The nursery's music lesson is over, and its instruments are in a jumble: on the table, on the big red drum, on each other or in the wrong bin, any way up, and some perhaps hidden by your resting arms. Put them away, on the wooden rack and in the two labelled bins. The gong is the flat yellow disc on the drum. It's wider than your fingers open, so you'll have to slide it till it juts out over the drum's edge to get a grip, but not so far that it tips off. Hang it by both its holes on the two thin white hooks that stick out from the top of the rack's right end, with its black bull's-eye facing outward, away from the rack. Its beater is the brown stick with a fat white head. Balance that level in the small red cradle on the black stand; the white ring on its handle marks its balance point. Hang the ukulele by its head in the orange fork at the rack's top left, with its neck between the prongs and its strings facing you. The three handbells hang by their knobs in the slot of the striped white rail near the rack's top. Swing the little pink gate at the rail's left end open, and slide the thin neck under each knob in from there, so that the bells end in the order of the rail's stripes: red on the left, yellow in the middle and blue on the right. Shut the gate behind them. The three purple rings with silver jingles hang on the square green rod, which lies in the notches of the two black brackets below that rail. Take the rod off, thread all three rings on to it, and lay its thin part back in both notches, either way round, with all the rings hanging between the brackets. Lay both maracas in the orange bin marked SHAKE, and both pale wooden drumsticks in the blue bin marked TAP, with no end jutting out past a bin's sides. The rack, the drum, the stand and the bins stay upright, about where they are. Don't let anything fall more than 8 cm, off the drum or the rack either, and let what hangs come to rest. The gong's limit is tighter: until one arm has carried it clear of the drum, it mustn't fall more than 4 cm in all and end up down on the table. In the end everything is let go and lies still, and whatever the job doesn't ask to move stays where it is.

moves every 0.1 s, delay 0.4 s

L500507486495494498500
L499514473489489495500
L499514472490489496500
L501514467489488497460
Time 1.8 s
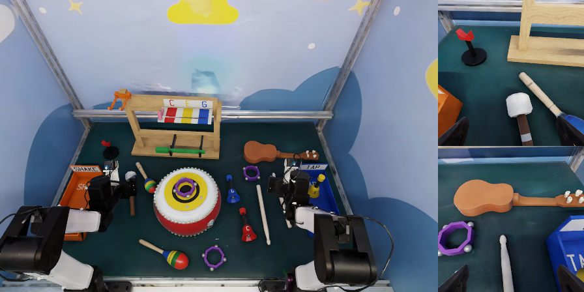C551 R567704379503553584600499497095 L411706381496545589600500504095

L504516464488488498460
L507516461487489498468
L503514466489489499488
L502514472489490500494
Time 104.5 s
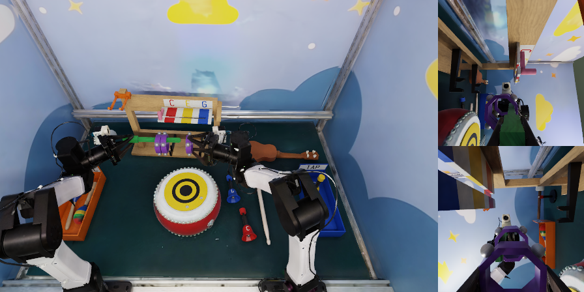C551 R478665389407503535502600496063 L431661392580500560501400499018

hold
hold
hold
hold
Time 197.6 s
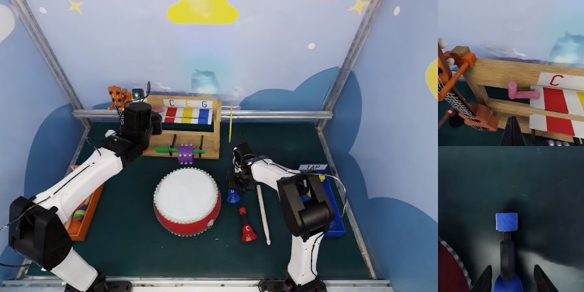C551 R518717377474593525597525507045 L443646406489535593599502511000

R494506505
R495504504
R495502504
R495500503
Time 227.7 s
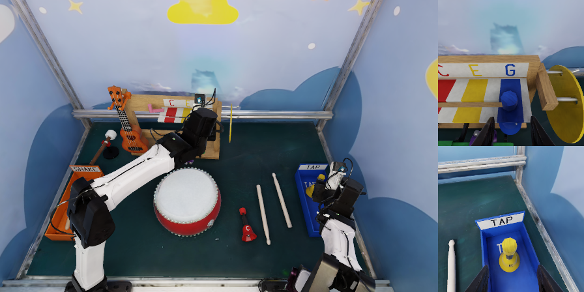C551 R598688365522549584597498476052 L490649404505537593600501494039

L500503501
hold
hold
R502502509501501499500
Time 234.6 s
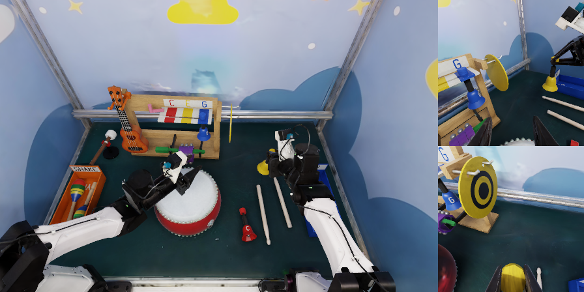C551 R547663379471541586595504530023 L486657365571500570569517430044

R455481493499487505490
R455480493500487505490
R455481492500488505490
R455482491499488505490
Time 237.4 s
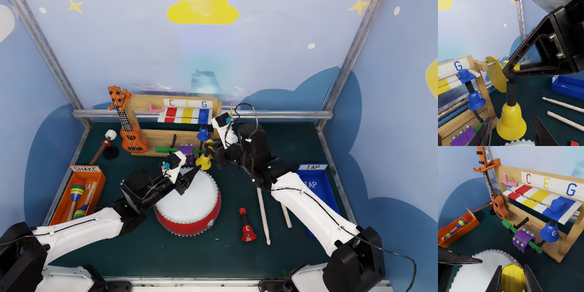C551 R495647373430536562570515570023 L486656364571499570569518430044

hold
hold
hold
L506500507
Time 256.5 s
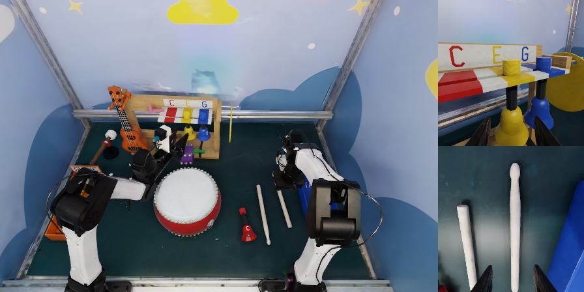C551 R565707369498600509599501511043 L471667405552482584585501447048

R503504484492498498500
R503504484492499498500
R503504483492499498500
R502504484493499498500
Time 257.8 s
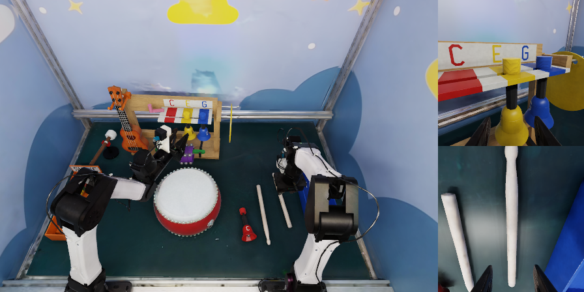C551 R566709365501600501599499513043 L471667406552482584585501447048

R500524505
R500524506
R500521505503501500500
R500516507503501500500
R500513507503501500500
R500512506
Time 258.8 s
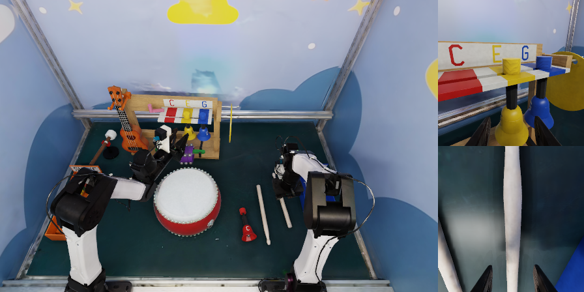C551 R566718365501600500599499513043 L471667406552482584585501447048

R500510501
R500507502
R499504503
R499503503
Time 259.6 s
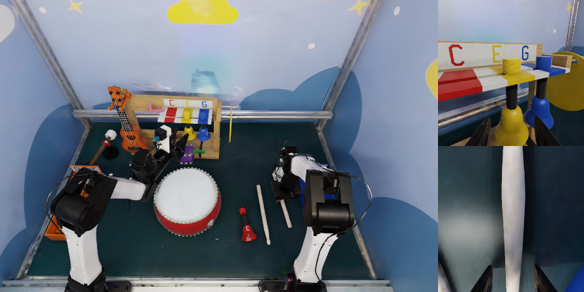C551 R566722364501600499599499513043 L471667406552482584585501447048

hold
hold
hold
hold
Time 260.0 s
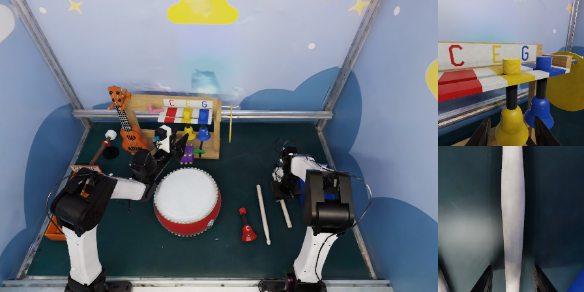C551 R566722365501600500599499513043 L471667406552482584585501447048

R499500499500500500460
R499500500500500500460
R499500500500500500478
R499499500500500500487
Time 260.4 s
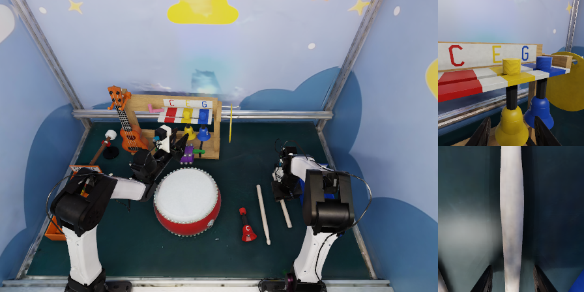C551 R566723365501600500599499512043 L471667406552482584585501447048

R499499500500500500487
R500499500500500500487
R499488496498500500490
R499477492497499500490
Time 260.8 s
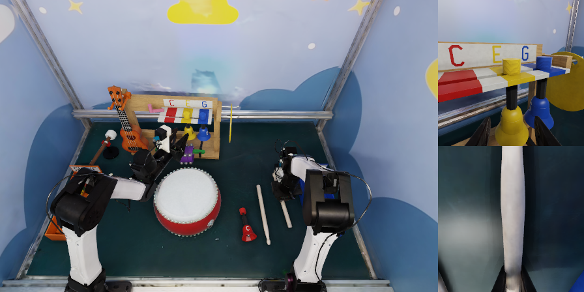C551 R566723365501600500599499512014 L471667406552482584585501447048

R500467491497497501490
R501459494499495502490
R515452489500495501490
R530450480499496500490
R540457475499498499490
R541464476499499498490
R538471480500498497490
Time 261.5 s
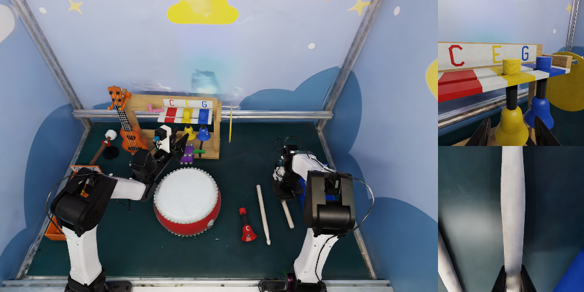C551 R567717362500600496599501514014 L471667406552482584585501447048

R527477487500497497490
R526482493502499496490
R525485497503501496490
R526486499504503496490
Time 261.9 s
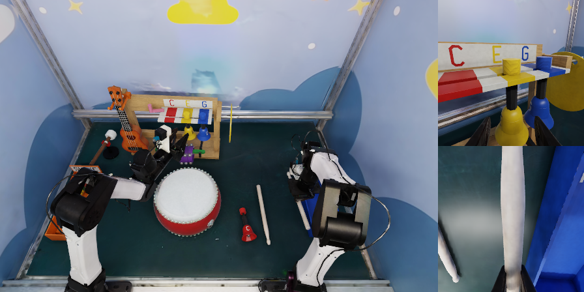C551 R578707356499600495599502510014 L471667406552482584585501447048

R525486501504503496490
R522486503505502496490
R518487505505501497490
R514488505504500497490
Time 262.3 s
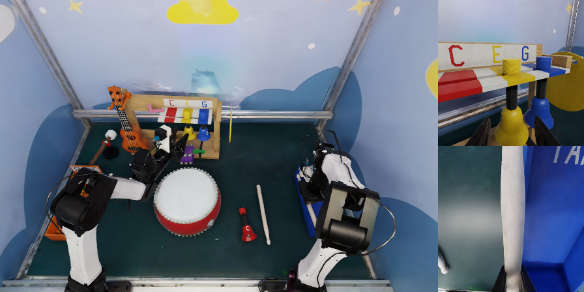C551 R586706353499600494600501507014 L471667406552482584585501447048

R512490507504499497490
R511492508504499498490
R512494509504500499490
R513495509504500499490
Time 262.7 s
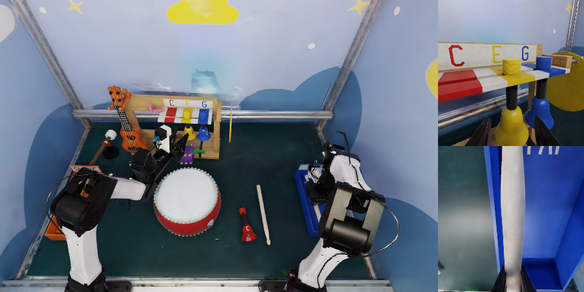C551 R591705352500600495600500502014 L471667406552482584585501447048

R511496510504500499490
R507496509503499499490
R505495508503498500490
R504495508503498500490
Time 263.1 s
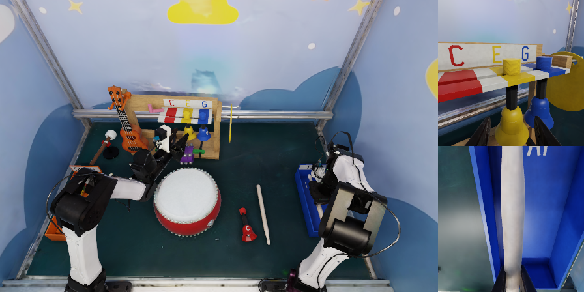C551 R594705352500600496600500500014 L471667406552482584585501447048

R504494507503498499490
R503495507503498499490
R503495507503498499490
R502495506
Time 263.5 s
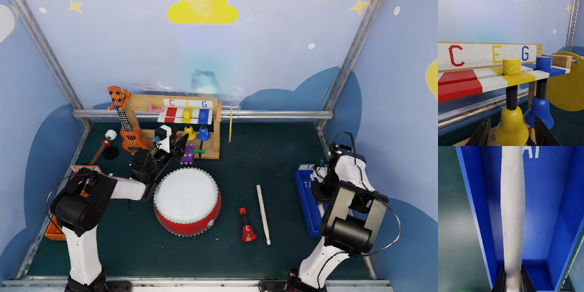C551 R595705353500600497600500499014 L471667406552482584585501447048

R501496505
R500498502
hold
hold
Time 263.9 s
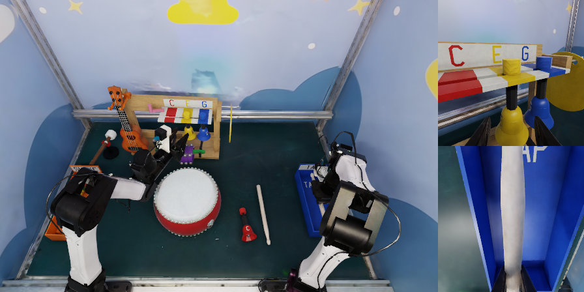C551 R596705354501600498600499500014 L471667406552482584585501447048

hold
R499503505
R498507510
R499510514501500501490
R499511517
R499513514
R499514512
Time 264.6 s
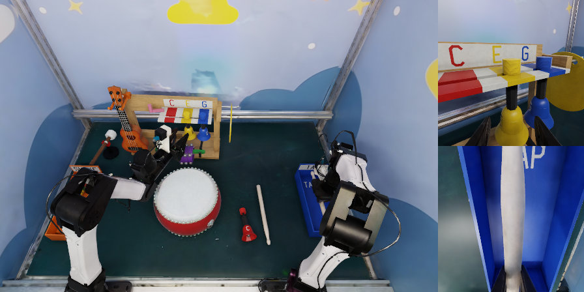C551 R596704355501600500600499501015 L471667406552482584585501447048

R499518507502501500490
R499521504
R498525500
R498526497
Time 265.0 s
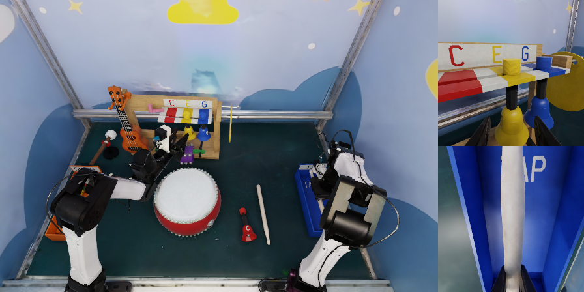C551 R597708359500600500600500502015 L471667406552482584585501447048

R498524496
R498521496
R498515496
R498514494
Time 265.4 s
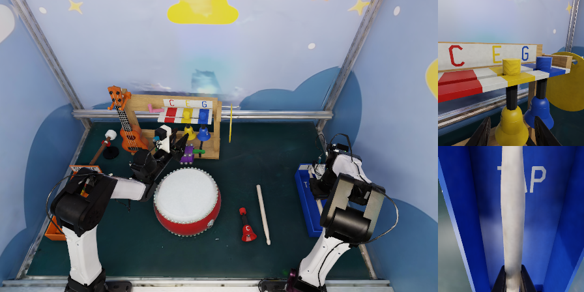C551 R597712361501600503600499502015 L471667406552482584585501447048

R497514493497501501490
R496516491496501501490
R495517490495501502490
R496515490496501502490
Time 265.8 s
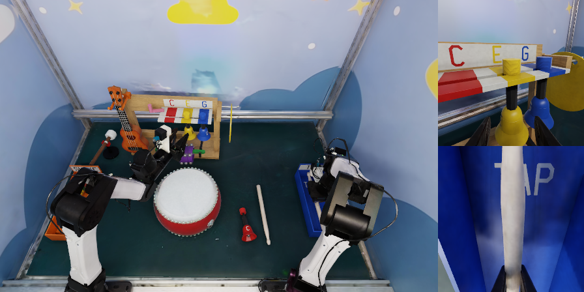C551 R597716361501600503600499502015 L471667406552482584585501447048

R496512491496501501490
R496509492497501501490
R497508492497501501490
R497508492497501501490
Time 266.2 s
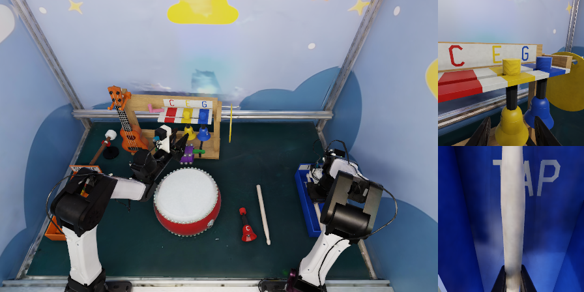C551 R597718360501600502600499502015 L471667406552482584585501447048

R497508492497501501514
R497507493497501501514
R498504496498501500512
R499502498
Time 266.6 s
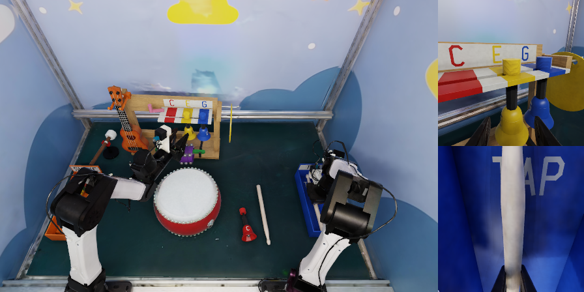C551 R597719360500600502600499502015 L471667406552482584585501447048

hold
hold
hold
hold
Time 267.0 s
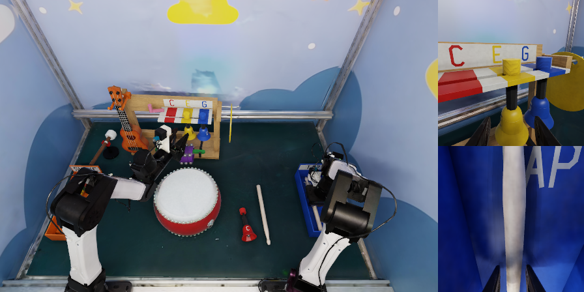C551 R596721359500600500600500502027 L471667406552482584585501447048

hold
hold
hold
hold
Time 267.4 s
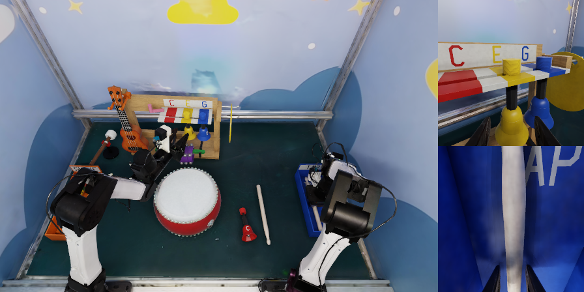C551 R596721358499600500600501501027 L471667406552482584585501447048

hold
R499491496498500501500
R497482492497500502500
R496468491496500502500
R498455494
R502445501501501499500
R503440502503502498500
R494451502504505497500
R484463500505508496500
R469478496502506498518
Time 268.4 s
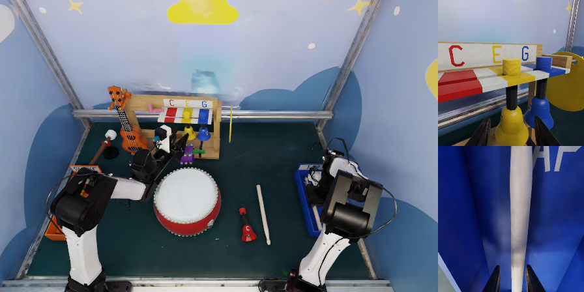C551 R595716357497600495600503501027 L471667406552482584585501447048

R460488493501505499518
R456495490499503501510
R471496491499504501500
R473494494500503501500
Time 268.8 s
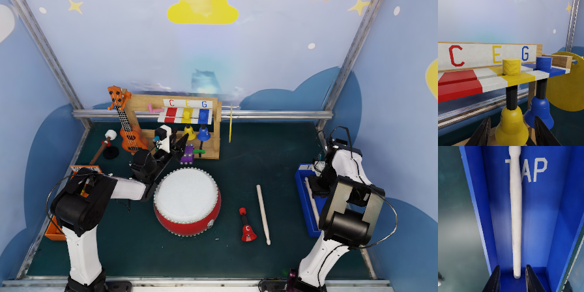C551 R595705359501600499600499498027 L471667406552482584585501447048

R469494495501502501500
R460495492501500502500
R468494495
R469493496503500502500
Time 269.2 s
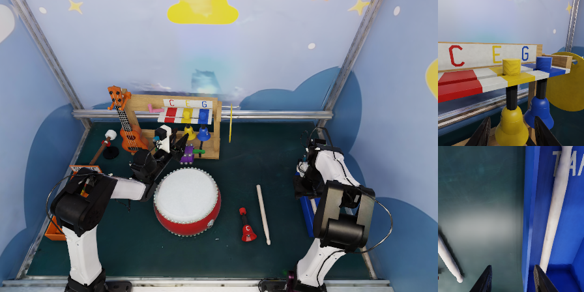C551 R580705358500600497600499498045 L471667406552482584585501447048

R466494498504500502500
R460495497505499502500
R467494499505499503500
R472494500506501503500
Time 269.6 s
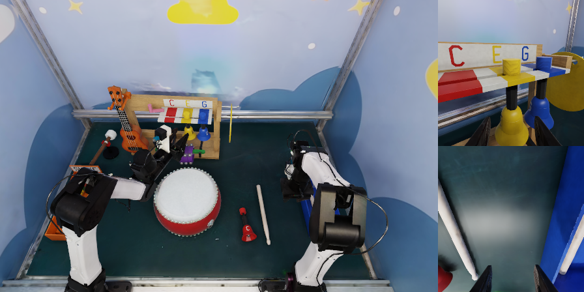C551 R570706356501600494600499501045 L471667406552482584585501447048

R476494501506501503500
R476495500506501502500
R477494501505500502500
R482494502505501502500
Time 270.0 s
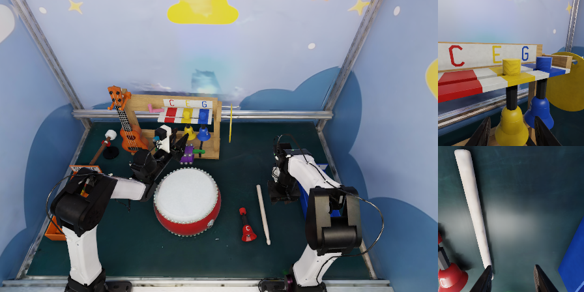C551 R559707354501600494600499505045 L471667406552482584585501447048

R488493503505501503500
R490494501504501502500
R492495500504501502500
R491496500504500501500
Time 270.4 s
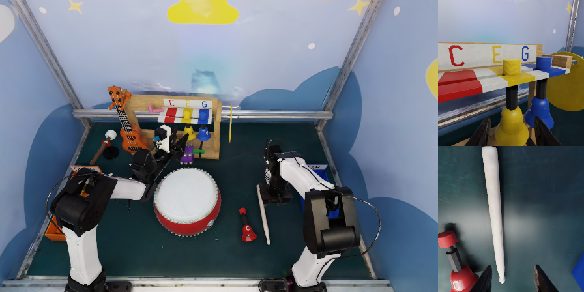C551 R551708353501600496600499506045 L471667406552482584585501447048

R492497499503500501500
R492497500503500500500
R494496501503501501500
R496495502503501501500
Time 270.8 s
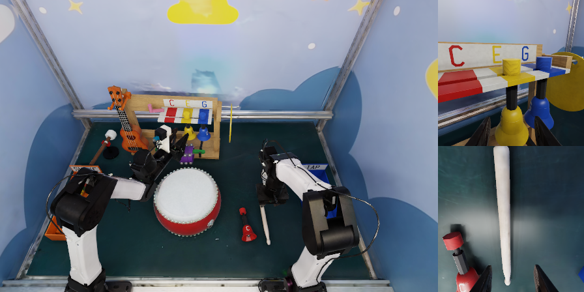C551 R549709352501600497600499506045 L471667406552482584585501447048

R499494502503501501500
R499494502503501501500
R499494502503500501500
R499494502503500501500
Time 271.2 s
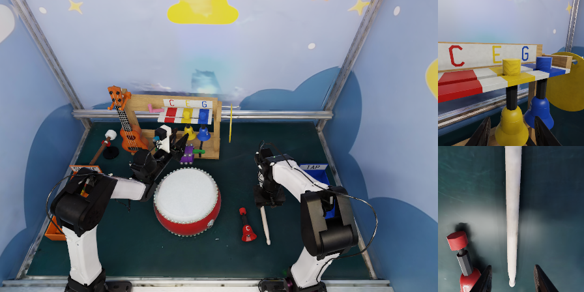C551 R546710351501600497600499507045 L471667406552482584585501447048

R499493502503500501500
R499494502
R500497501
hold
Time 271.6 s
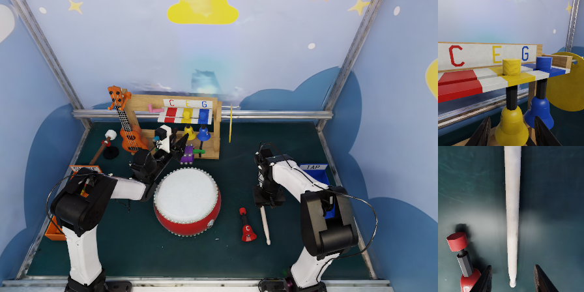C551 R546710351501600497600499506045 L471667406552482584585501447048

hold
hold
R499509503501500500500
R499517506502500500500
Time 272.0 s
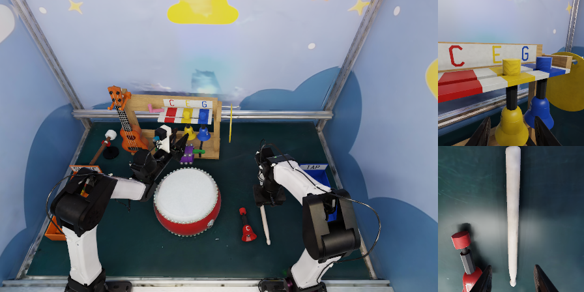C551 R546709352500600499600500506045 L471667406552482584585501447048

R499524505
R500525505
R500523504
R500521504
R500518503
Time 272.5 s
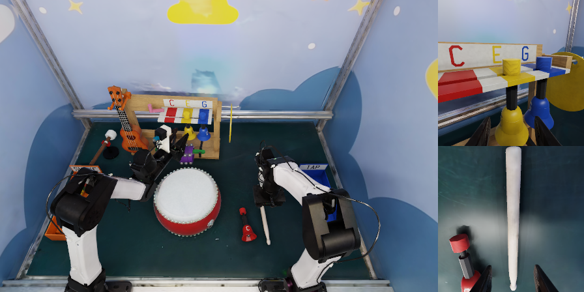C551 R546711352500600501600500506045 L471667406552482584585501447048

R500517502
R501513501
R501513500497501499500
R501513499497500499500
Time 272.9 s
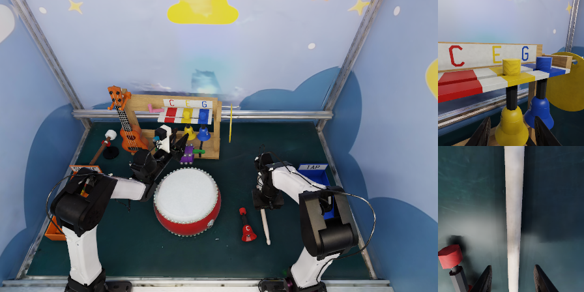C551 R546716352500600502600500506045 L471667406552482584585501447048

R502515497496500499500
R502513497497500499500
R501511497
R501508498
